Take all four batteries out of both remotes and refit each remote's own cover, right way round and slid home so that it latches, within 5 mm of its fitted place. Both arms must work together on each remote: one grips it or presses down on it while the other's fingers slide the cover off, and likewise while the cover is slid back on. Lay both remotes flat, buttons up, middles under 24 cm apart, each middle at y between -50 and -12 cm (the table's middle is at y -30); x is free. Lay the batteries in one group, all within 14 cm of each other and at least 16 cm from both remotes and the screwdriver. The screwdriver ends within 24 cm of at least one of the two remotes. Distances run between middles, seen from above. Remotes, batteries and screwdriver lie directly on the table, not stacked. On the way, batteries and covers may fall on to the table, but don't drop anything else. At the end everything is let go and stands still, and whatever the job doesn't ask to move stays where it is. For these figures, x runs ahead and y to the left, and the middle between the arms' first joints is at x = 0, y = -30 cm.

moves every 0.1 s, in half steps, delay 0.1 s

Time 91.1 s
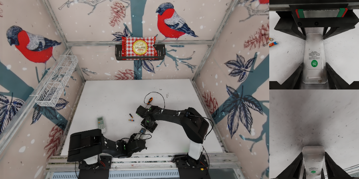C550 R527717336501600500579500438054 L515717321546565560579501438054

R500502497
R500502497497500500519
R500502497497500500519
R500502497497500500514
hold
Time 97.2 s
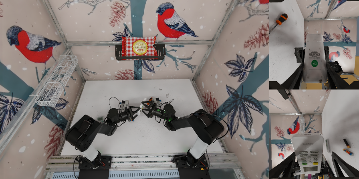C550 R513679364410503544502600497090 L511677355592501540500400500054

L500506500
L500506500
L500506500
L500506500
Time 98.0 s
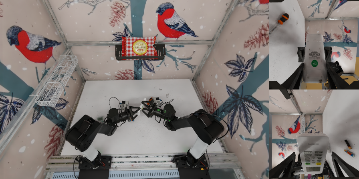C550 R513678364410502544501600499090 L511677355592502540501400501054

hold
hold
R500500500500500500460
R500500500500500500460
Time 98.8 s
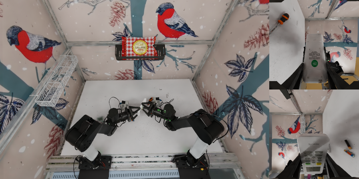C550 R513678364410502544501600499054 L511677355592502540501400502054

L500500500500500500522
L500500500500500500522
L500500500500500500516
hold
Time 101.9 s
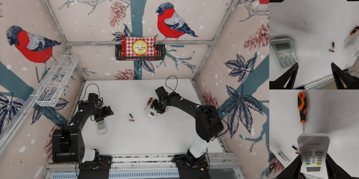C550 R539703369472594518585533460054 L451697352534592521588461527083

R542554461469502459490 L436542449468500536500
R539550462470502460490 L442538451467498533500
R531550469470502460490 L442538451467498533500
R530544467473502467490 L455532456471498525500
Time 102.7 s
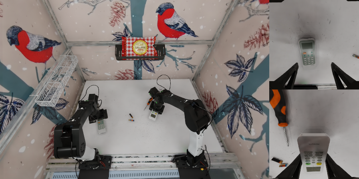C550 R542711369495600507591507459054 L438704349508599511595489529083

R524544468482506487490 L471522455474496515500
R521546468482506487490 L477520457476496512500
R524550465482506487490 L484518458477496507500
R525554464482506487490 L489518459478496506500
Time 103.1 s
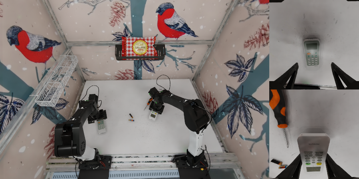C550 R542712370495600507591507459054 L436704349502600510595495530083

R526548462481506488490 L489518459476496505500
R523542463481504488490 L490518460478496503500
R522538464481504488490 L491518458478496503500
R523538463481504488490 L492514464480496503500
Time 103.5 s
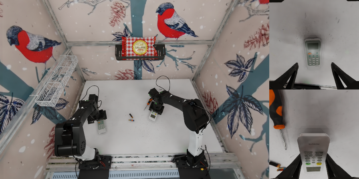C550 R542714370495600507591507459054 L435705348501600507595497530083

R523538463480506487490 L495508471486498502500
R525536461480506487490 L497506480490498500500
R522532464481504488490 L500504487494498501500
R519518472487504490490 L500504493
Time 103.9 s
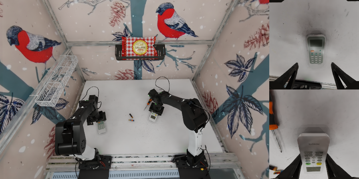C550 R543717368498600503591503458054 L434706345500600501595500531083

R512506484494502495490 L502502497
R506500492
R502498497
hold
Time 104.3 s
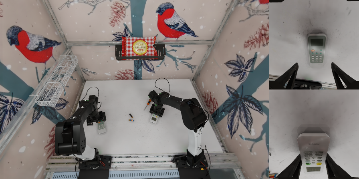C550 R545719365500600500590500457054 L434706344500600501595500531083

hold
hold
hold
hold
R501498498500500500532 L507508498500498500500
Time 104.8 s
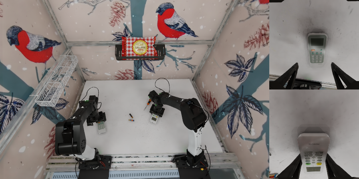C550 R545719365500600500590500457054 L434707344500600500595500532083

R501498498500500500532 L515518496500496500500
R500484503500500500523 L514526498
R496468509 L509528504
R490450513506500509500 L503530510
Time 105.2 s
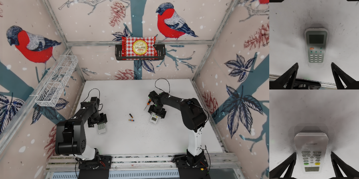C550 R546719364502600498590498457086 L436709341500600498594501533083

R484432521510500517500 L502532511
R479424524520498533500 L502532511
R473422525525498547500 L500530513
R474430521527498553500 L500526513
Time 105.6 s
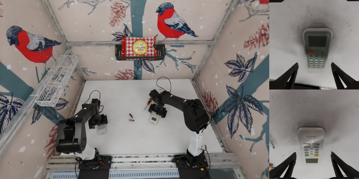C550 R545713364497600500590503456086 L436714341500600497594501534083

R470442520527496558500 L500522513
R460446523530494560500 L502514511
R453442525533492563500 L502508511
R451436528535492564500 L501504508
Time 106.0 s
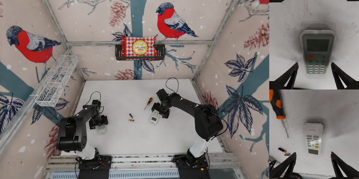C550 R546707362476597508586526456086 L436717342500600498594501534083

R450430530537492563500 L502504507
R450428530539492565500 L501504506
R449424527541492566500 L502504504
R449420527541492566500 L500502503
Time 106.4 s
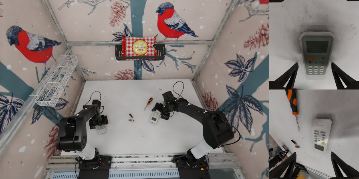C550 R543703361453587518577550459086 L436718342500600499594501534083

R450414530542492567500
R450410530542492567500
R453406529542492567500
R457404527545492564500
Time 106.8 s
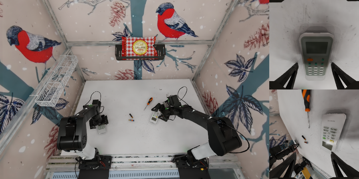C550 R539700360434570526561571464086 L436718343500600499594500534083

R458402526544492561500
R462400524544492558500
R465398523543492555500
R470398523544492551500
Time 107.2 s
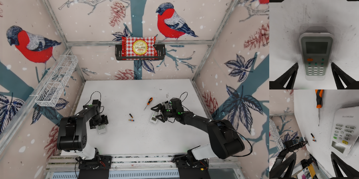C550 R536696360420551533543585470086 L436718343500600499594500534083

R472400521544492548500
R476404519542492547500
R478412516540492543500
R483426512535492534500
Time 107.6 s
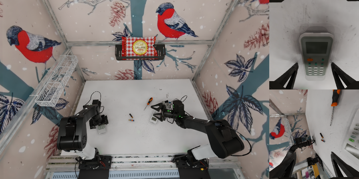C550 R533690361413532537526594479086 L436718343500600499594500534083

R486426509534492531500
R485426506534494531500
R486436505531494526500
R488438503532494527500
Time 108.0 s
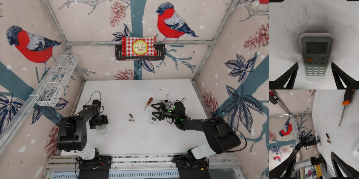C550 R532686361410520539515598484086 L436718343500600499594500534083

R488434503534494528500
R488440499532492524500
R490442497530492520500
R490442497529492515500
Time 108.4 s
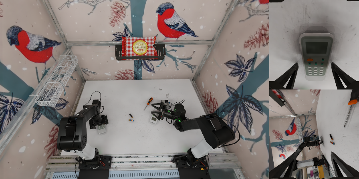C550 R531684362410511541506599487086 L436718343500600499594500534083

R491450496526492512500
R491460496522492507500
R492464494521492506500
R492468497518494506500
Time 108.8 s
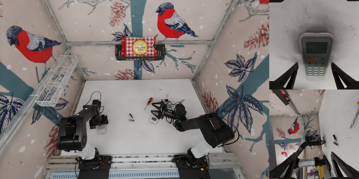C550 R531681362409506541503600491086 L436718343500600499594500534083

R496472499516496505500
R496476502515498504500
R499482504510500503500
R499488504507500500500
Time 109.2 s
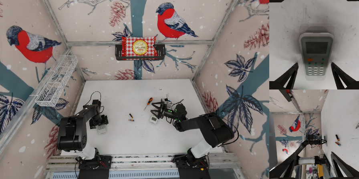C550 R530679361408502539501600496086 L436718343500600499594500534083

R499494504
R499496504
R499496504
hold
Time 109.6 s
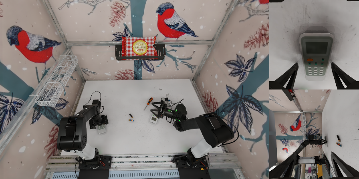C550 R530678362408501538501600499086 L436718343500600499594500534083

hold
hold
hold
hold
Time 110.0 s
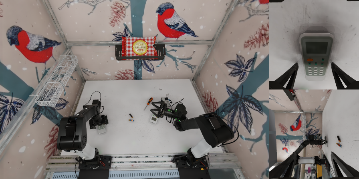C550 R530678362408501538501600499086 L436718343500600499594500534083

hold
hold
hold
L500500500501500498460
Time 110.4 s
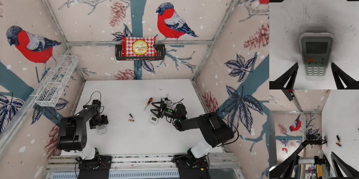C550 R530678362408502538501600498086 L436718343500600499594500534083

L502500501501500498460
L502500501500500500474
L503500500500500500485
L500500500500500500485
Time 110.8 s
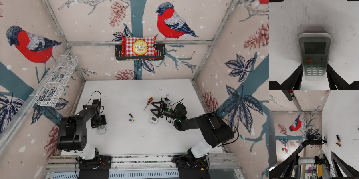C550 R530678362408502538501600498086 L436718343500600500594500534055

L500500500500500500485
L500482500
L500462500
L506446505510508503490
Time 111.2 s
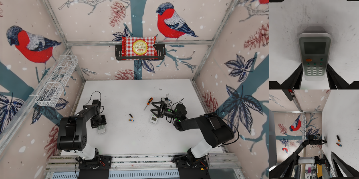C550 R530678362408502538501600498086 L436718343500600499594500534055

L510430510520518507490
L519430514532528511490
L524438515534534515490
L528454513534536518490
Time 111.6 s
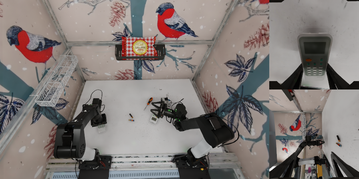C550 R530678362408502538501600498086 L439709343498600509597500525055

L529466515534536518490
L530468523538536519490
L530466533541536519490
L534464538544536518490
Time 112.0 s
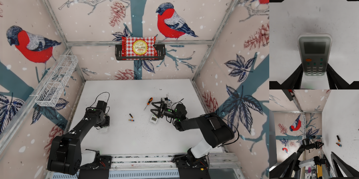C550 R530678362408502538501600498086 L445706342494597523600505505055

L536464542547534518490
L537462543548534516490
L538460546551534516490
L538456549552534514490
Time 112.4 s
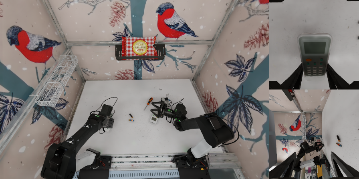C550 R530678362408502538501600498086 L452704343494592539598513485055

L540452550552534514490
L541448551555534514490
L544446551555534514490
L547444551556534512490
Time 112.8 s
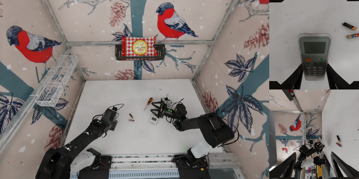C550 R530678362408502538501600498086 L458702345497584555592524468055

L549440552554534511490
L550436553556534509490
L553434553557534508490
L554430551558536506490
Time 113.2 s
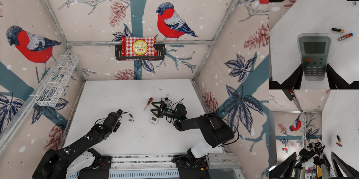C550 R530678362408502538501600498086 L464701348504574567581537455055

L558428549559536505490
L560422550560536503490
L564418548560538503490
L564416548562538501490
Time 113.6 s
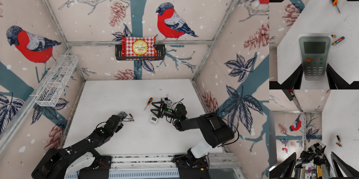C550 R530678362408502538501600498086 L471700350514562577568551447055

L566416545559538502490
L570416540560540500490
L574410538560544497490
L573408536560544497490
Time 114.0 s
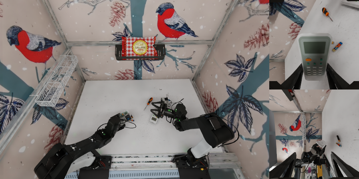C550 R530678362408502538501600498086 L477698354525550583552565445055

L575404534561546496490
L576402532561546496490
L573400530562546494490
L569398528562546494490
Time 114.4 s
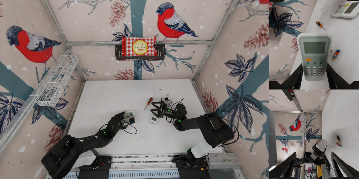C550 R530678362408502538501600498086 L486696356541540582535576446055

L568396526564546495490
L567394523564546495490
L569392522565546494490
L572386524566548492490
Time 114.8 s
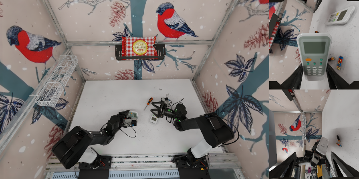C550 R530678362408502538501600498086 L493695358556531577519586452055

L573380526566548492490
L570380523566548492490
L568384519568548493490
L565394517565548497490
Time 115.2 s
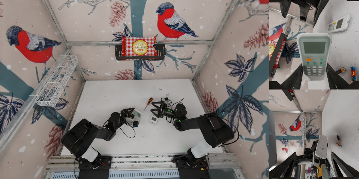C550 R530678362408502538501600498086 L501690361571521568506593465055

L565402514562548497490
L560406513560544497490
L558414513555540497490
R480500490 L540426507545528494490
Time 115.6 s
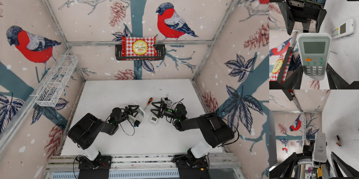C550 R530678362408502538501600498086 L510686364583513554497598482055

R464500481 L525434504534518491490
R463500479 L512438501528510489490
R471502488 L506438505524508488490
R479504494499508502500 L507438508522506487490
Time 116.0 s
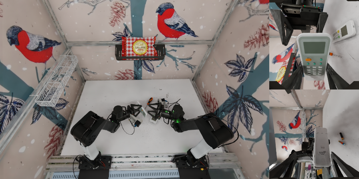C550 R524677358406501535501600499086 L513684363587511547494599489055

R482506494497508500500 L506440509522504487490
R485508496497508500500 L504444508520502487490
R491510498496508499500 L502458504516502489490
R493510500496508499500 L500472503510500493490
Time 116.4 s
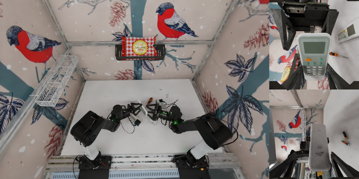C550 R519676356406500535501600500086 L514680364589505546497600496055

R494512498496508499500 L500482503505500496490
R492512497497506498500 L500492503
R492512497497506498500
R496512499497506498500
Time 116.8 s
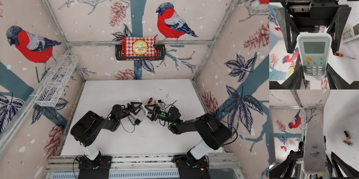C550 R517676355407500536500600500086 L514677365589501546499600500055

R502512501497506498500
R505512504497506498500
R506512505497506498500
R506512502
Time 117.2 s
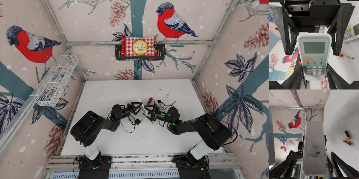C550 R516676355407500537500600500086 L514677365589501546499600500055

R506512502
R504512501
R504512498
R504510498
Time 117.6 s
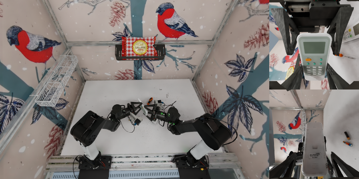C550 R516677355408501538501600500086 L514677365589501546499600500055

R502508497
R501504498
hold
hold
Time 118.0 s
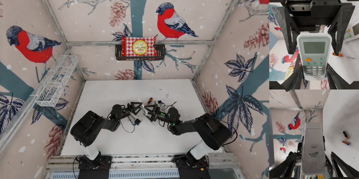C550 R517678355408502539501600499086 L514677365589501546499600499055

hold
hold
hold
R501502496
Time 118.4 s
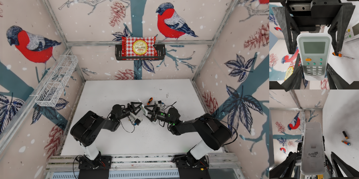C550 R517678355408502539501600498086 L514677365589501546499600499055

R502502494
R504502495502498501460
R501498498502498501460
R500496500503498502472
R500502500500498500485 L498496499
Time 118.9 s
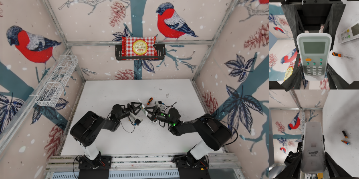C550 R517678354408502539501600499056 L514677364589502545499600498055

R500500500500500500485 L500496500
R500502500500500500485 L500496500
L500496500501500498521
L500496500501500498521
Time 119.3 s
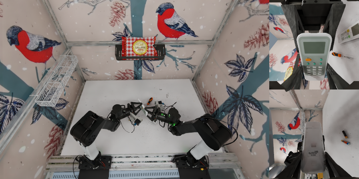C550 R517678354408502539501600499056 L514677364589502545499600498057

L500496500501500498516
L500504500
L500508500
L500508500
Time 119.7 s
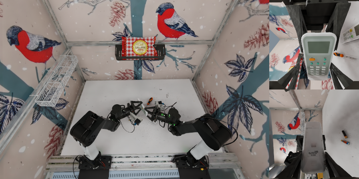C550 R517678354408502539501600498056 L514676364589500545500600500075

L475508486
L451508473
R496504495505498496490 L435512463486498502500
R493506490509496492490 L437512460476498502500
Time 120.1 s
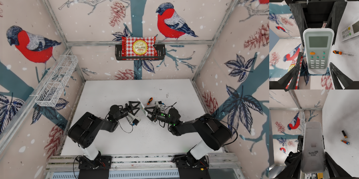C550 R517678354408502539502600498056 L509676364588500548500600499075

R489512484514494488490 L453516467460498503500
R485516476516492482490 L463532472446496505500
R483516472519492482490 L469548474434492505500
R486516472520492480490 L472562474427490507500
